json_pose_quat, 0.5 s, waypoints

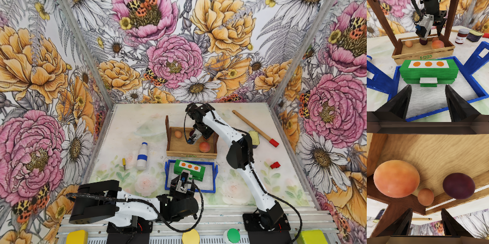R 441 -63 79, 21 -22 -95, 74 67 1, 57. L 168 54 92, 89 -28 -37, -30 -95 -1, 63. Camera -126 71 889, 63 -1 -78, -1 -100 0
{"right": {"position": [0.441, -0.063, 0.079], "rotation": [0.143, 0.402, 0.903, -0.060], "gripper": 0.057}, "left": {"position": [0.168, 0.054, 0.092], "rotation": [0.083, 0.817, -0.128, 0.557], "gripper": 0.063}}

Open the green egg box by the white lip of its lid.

{"right": {"position": [0.444, -0.072, 0.036], "rotation": [0.126, 0.396, 0.908, -0.058], "gripper": 0.056}, "left": {"position": [0.193, 0.046, 0.058], "rotation": [0.083, 0.818, -0.129, 0.555], "gripper": 0.062}}
